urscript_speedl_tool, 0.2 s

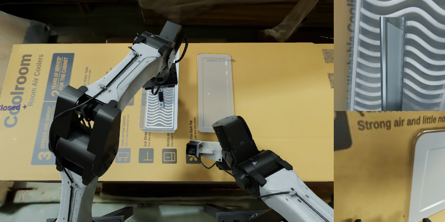R 168 666 135, 3 90 43, 4 -43 90, 55. L -25 669 326, -2 99 16, 99 1 10, 43. Camera 701, 0 94 33, 100 0 0

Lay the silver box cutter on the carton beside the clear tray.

speedl(in_tool([0.002, 0.004, -0.092, 0.00, -0.01, 0.01]), a=5) # right
rq_move(102) # right
speedl(in_tool([-0.002, 0.001, 0.005, 0.00, 0.00, 0.00]), a=5) # left
rq_move(141) # left
